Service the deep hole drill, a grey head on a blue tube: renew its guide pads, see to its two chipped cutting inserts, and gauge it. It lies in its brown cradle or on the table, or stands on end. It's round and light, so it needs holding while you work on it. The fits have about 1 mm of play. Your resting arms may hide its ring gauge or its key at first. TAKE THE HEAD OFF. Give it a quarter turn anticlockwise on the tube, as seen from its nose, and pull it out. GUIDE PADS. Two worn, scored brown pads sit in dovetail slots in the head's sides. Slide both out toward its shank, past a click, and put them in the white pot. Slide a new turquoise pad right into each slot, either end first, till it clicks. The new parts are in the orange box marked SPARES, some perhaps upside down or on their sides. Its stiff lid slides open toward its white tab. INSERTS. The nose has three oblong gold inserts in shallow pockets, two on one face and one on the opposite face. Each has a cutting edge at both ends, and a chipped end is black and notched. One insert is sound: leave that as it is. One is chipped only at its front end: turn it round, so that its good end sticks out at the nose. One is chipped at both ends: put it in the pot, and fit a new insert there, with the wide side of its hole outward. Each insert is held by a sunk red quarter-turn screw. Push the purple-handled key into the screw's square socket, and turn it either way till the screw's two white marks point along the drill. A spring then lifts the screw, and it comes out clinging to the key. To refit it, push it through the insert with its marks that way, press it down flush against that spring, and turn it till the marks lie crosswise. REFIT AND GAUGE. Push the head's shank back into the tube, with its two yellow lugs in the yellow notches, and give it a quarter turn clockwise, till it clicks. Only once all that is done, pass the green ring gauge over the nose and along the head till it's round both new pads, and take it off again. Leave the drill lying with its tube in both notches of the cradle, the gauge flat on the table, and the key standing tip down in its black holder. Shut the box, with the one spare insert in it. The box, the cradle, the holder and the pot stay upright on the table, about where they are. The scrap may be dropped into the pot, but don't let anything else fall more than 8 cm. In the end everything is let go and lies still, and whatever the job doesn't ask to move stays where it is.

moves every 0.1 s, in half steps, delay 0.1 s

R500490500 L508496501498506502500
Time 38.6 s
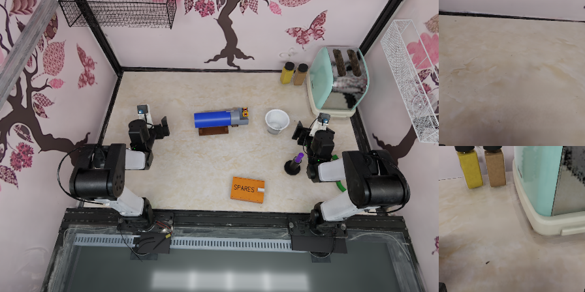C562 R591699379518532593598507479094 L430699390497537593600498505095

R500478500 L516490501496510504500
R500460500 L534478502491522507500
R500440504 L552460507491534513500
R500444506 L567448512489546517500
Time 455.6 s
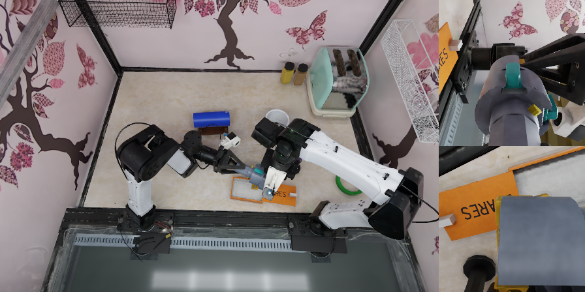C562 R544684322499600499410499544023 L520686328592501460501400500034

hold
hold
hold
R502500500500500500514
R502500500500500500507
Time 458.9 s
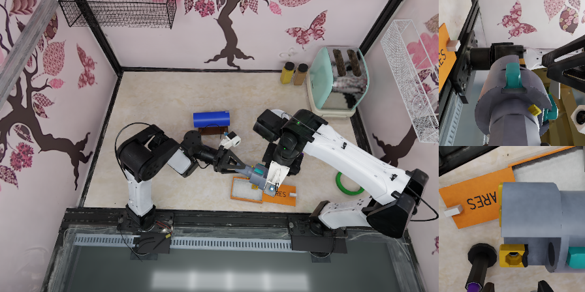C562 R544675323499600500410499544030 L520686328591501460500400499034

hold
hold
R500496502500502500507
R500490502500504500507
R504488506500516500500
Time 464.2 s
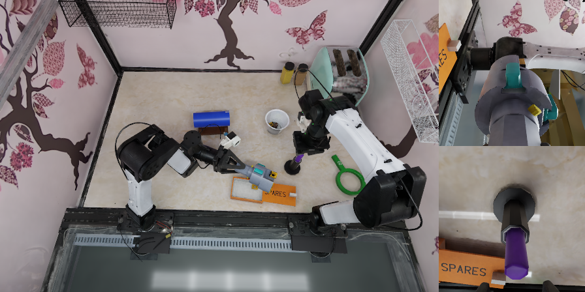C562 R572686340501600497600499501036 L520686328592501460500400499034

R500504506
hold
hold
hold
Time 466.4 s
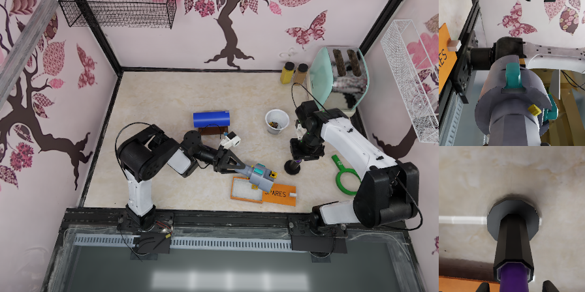C562 R572698340501600498600499499036 L520686328592501460500400499034

R500502506
R500498504
R500494502
R502494502
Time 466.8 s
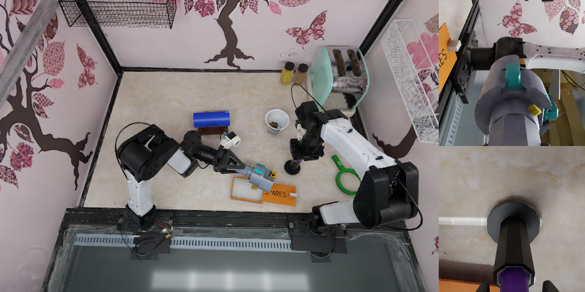C562 R572698341500600499600500498036 L520686328592501460500400499034

R502496502
R500496502
R500496502
R500496502
R500496502
R500494502
R500496502
R500496502
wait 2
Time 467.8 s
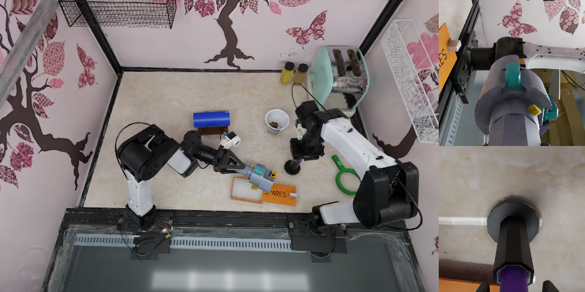C562 R572698341500600499600500498036 L520686328592501460500400499034

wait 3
R500500502500500500464
R500500502500500500464
R500500500500500500484
R500500500500500500484
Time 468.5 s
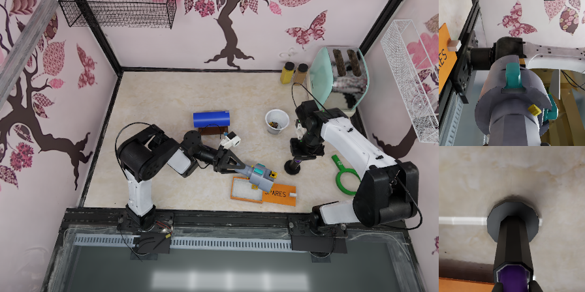C562 R572698341501600498600499498018 L520686328592501460500400499034

R500500500500500500484
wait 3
R500498500
R500496500
R500494500
R500492500
R500492500
R500492500
R500492500
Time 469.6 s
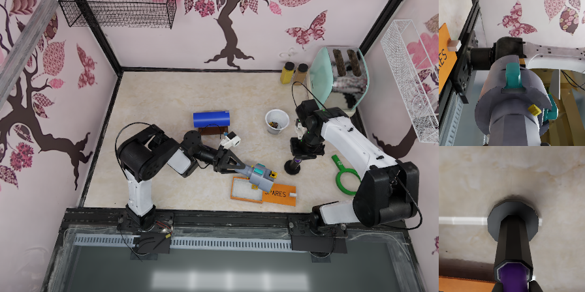C562 R572697341500600499600499498018 L520686328592501460500400499034

R500492500
R500492500
R500490500
R500490500
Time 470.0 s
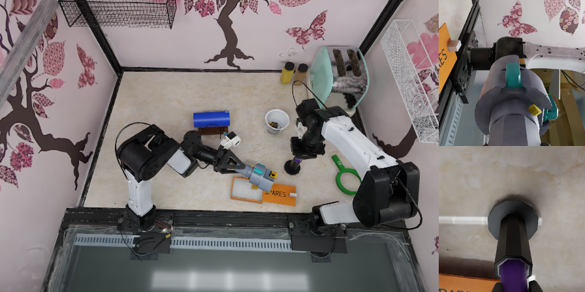C562 R572696341501600498600499498018 L520686328592501460500400499034

R500490498
R500492498
R500490498 L507502511500494500490
R500490500 L513506523500488500490
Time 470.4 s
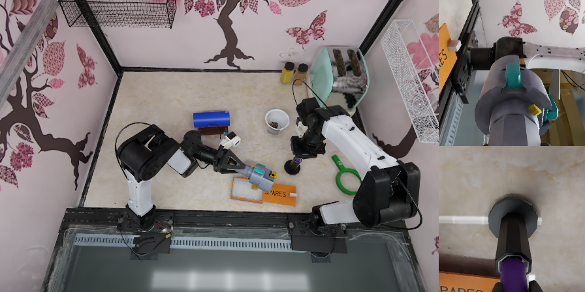C562 R572695341501600498600499498018 L520686328592501460500400499034

R500490500 L527510546502472500490
R500490498 L540514569504460500490
R500490498 L550514587506450500490
R500488498 L556516598506446500490
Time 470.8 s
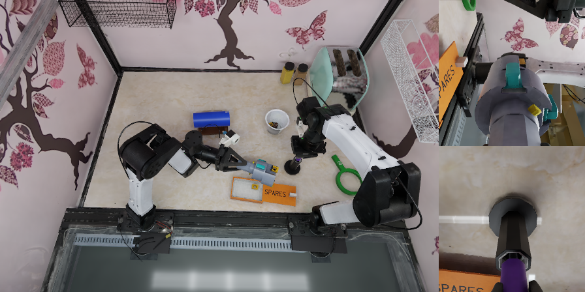C562 R572694341501600498600499498018 L522688333595502470501400499034

R500490498 L541512573506458500490
R500490498 L540512569506460500490
R500490498 L539508573508458499490
R500490500 L540504567508462499490
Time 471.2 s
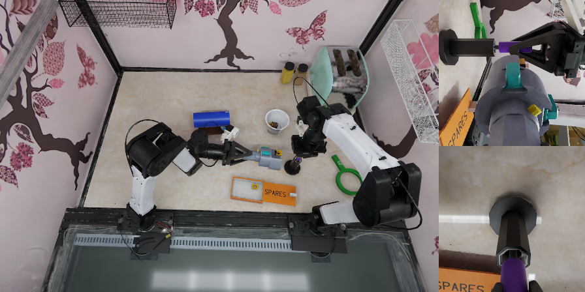C562 R572693341501600498600499498018 L528692344600504491504400499034

R500488500 L534500558508468499490
R500488498 L522492537508478497490
R500488498 L515488523508488497490
R500488498 L511486511508494497490
